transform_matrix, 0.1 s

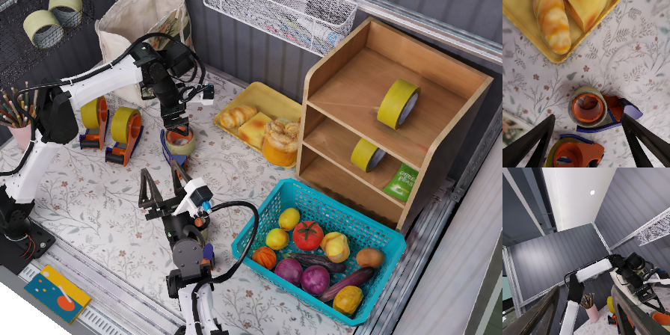R 182 -84 357, 47 67 57, 86 -22 -46, 71. L 464 105 119, 18 -21 -96, -75 -66 0, 89. Camera -249 -593 1248, 49 33 -81, 55 -83 -1
right matrix: 0.182 0.862 0.473 0.182 -0.705 -0.221 0.674 -0.084 0.686 -0.456 0.567 0.357; gripper: 0.071
left matrix: 0.633 -0.753 0.178 0.464 -0.724 -0.658 -0.208 0.105 0.273 0.003 -0.962 0.119; gripper: 0.089

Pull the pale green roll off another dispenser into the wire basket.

right matrix: 0.183 0.862 0.472 0.182 -0.705 -0.220 0.674 -0.084 0.685 -0.456 0.568 0.357; gripper: 0.072
left matrix: 0.635 -0.750 0.184 0.466 -0.721 -0.661 -0.206 0.105 0.277 -0.002 -0.961 0.118
